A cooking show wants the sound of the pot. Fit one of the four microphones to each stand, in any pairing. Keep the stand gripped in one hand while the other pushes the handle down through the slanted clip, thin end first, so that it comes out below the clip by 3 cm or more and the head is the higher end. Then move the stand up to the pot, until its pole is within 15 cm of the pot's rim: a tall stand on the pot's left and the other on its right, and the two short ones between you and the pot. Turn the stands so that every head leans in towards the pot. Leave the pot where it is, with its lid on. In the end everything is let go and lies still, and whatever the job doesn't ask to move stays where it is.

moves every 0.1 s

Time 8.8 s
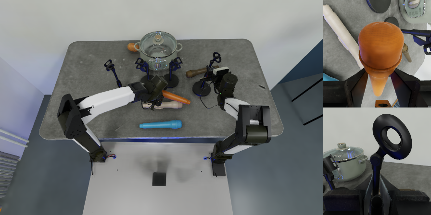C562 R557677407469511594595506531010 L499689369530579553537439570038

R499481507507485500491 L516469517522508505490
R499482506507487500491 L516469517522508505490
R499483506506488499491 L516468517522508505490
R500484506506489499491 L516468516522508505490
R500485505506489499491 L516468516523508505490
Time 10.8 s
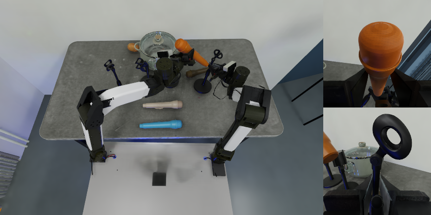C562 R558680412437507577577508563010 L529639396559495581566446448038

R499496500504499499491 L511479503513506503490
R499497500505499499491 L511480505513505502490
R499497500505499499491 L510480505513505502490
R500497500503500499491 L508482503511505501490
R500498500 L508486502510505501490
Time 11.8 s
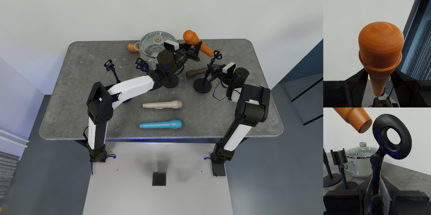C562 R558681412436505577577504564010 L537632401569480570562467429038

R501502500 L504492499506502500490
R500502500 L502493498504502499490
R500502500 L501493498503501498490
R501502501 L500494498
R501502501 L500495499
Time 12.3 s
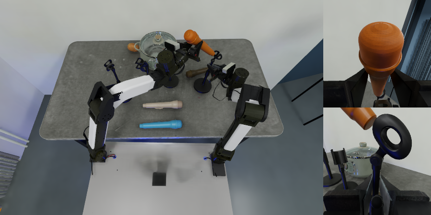C562 R558681412436505576577504564010 L537631401569478568562470427038

R500502500 L501495499
R500502500 L501497499
R501502501 L500498499
R501502501 L500498499
hold
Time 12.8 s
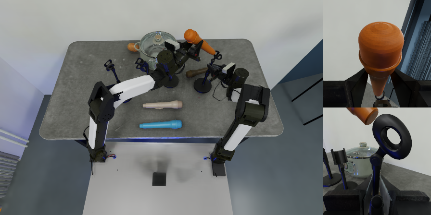C562 R558681412436505577577504564010 L538630401570476568561470427038

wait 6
L501502501500501498490
L503505502499502496490
L507510504499501497490
L510513506
L513513506
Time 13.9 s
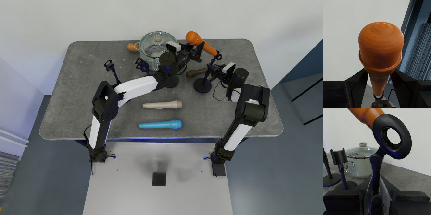C562 R558681412436505577577504564010 L541634402570474567559468426038

L513513505
L513514505
L514515507
L516517508
L518520508
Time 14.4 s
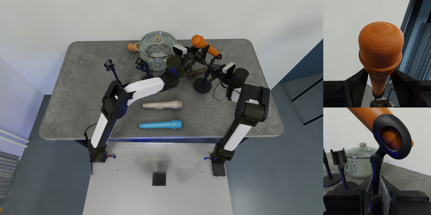C562 R558681412436505577577504564010 L548641405570474566559468426038

L519521508
L519520508
L517519508
L515518507
L512515507
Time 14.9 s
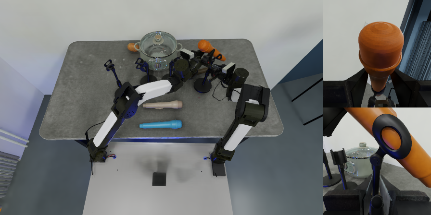C562 R558681412436505577577504564010 L557649407570474566558468425038

L508511505
L506510505
L506510505
L506511505
L505512505
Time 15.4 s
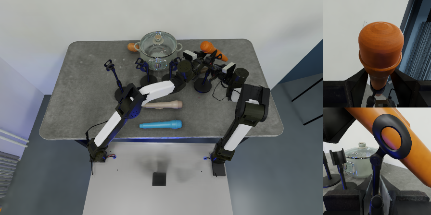C562 R558681412437505577577504563010 L560651409570472566558468425038

L505512505
R498500498 L506514505
R497500497 L506515505498499502490
R496501497501497500491 L504515504498499503490
R496501497501497500491 L503515504497499503490
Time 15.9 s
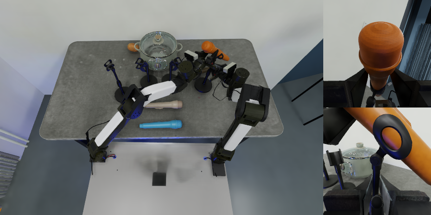C562 R560680413438504579579504561010 L561651409570470565557468424038

R495501497500497500491 L502515504497499503490
R495500497500497500491 L502515504497499503490
R495501497500497500491 L502515504497499503490
R495500497500497500491 L501515504497499503490
R496500497 L501513504497499503490
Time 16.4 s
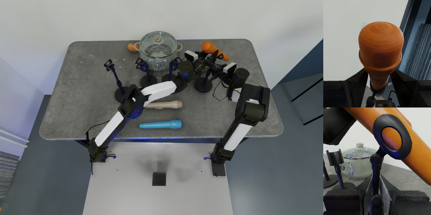C562 R560680413438504579579504562010 L561651409570470565557468424038

R496500497 L501513504497499503490
R496500497 L501512504497499503490
R496500497 L501512503498499503490
R496500497 L499505501499500502490
R496500497 L497498500500500500490
R496500497 L498499500500500500528
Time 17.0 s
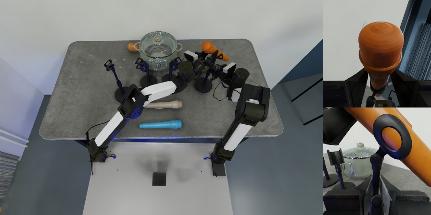C562 R559681412438504578578503562010 L561652409569471566558468425039

R496500498 L499499500500500500528
R498500499 L498498499500500500522
L496487497503501497505
L488486486504501496500
L479487478504500496500
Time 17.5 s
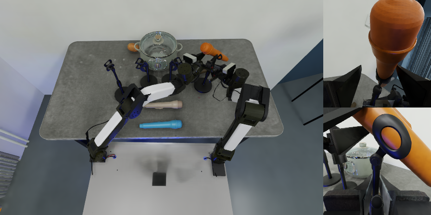C562 R558681412436504577577503564010 L559658408570477568560468427063

L471489476503497496500
L467491477502494498500
L467491481502493498500
R501488501 L466490485502491499500
R501477501 L463492487502490500500
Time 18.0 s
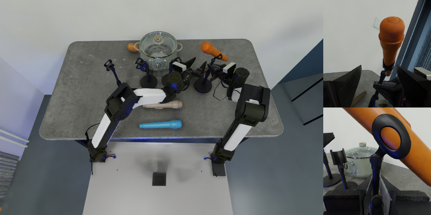C562 R558680412436506576577507564010 L543661400563480575569469435063

R501468501 L461492488501489500500
R502460506505503498491 L461491489501488500500
R504451510509506496491 L461492489501488501500
R506447513512508495491 L462493490501488501500
R504450519512510495491 L461493490500488501500
